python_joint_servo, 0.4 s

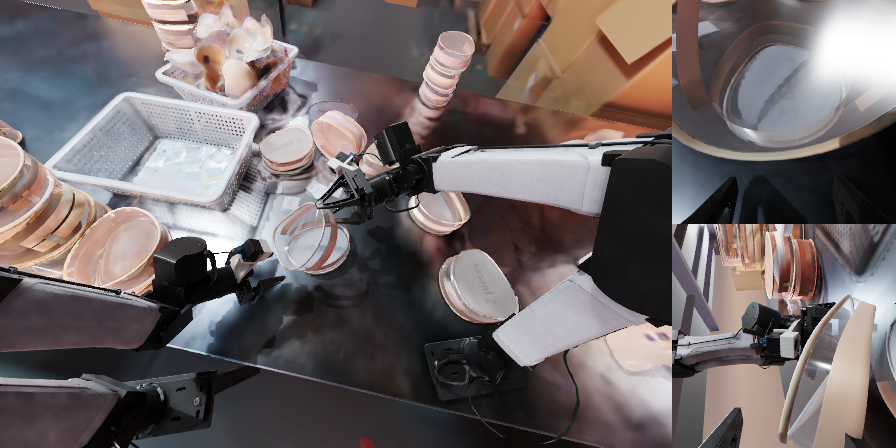R joints 21 106 64 -20 -76 30, 287 -23 166, -24 95 -21, 3 -21 -98, 57. L joints -23 99 11 51 36 23, 233 99 22, 35 -80 -49, -91 -41 1, 65. Camera 59 10 530, 47 -12 -87, -12 -99 7
right.servo_j([0.371, 1.850, 1.123, -0.346, -1.323, 0.531])
right.gripper.move(0.057)
left.servo_j([-0.410, 1.730, 0.196, 0.882, 0.631, 0.399])
left.gripper.move(0.065)

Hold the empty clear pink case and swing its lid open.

right.servo_j([0.376, 1.837, 1.105, -0.294, -1.323, 0.575])
right.gripper.move(0.058)
left.servo_j([-0.403, 1.713, 0.190, 0.878, 0.642, 0.405])
left.gripper.move(0.061)
